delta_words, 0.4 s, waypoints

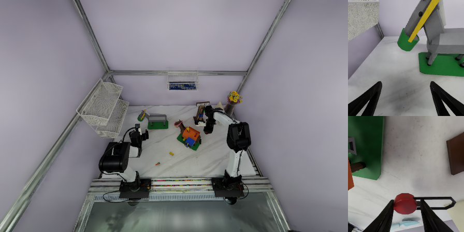R 288 820 516, 1 100 3, 33 -3 94, 48. L -273 812 502, -15 39 91, 99 7 13, 95. Camera 892, 1 77 63, 100 -1 0

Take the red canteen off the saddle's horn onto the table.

R right 2 down 23 away 1 tipnear 2 close 43 L right 0
